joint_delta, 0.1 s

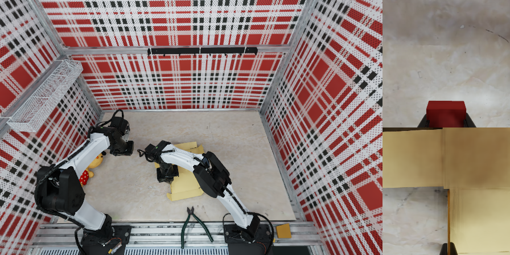R joints 55 131 109 -75 -7 43, 221 43 39, -17 -4 -99, 19 -98 1, 2. L joints -8 93 74 -57 -2 -8, 342 261 120, 25 1 -97, 0 -100 -1, 30. Camera -120 -68 875, 64 0 -77, -1 -100 -1

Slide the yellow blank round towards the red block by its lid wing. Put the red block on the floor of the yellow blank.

R500510512493495505498 L500501500501499499470
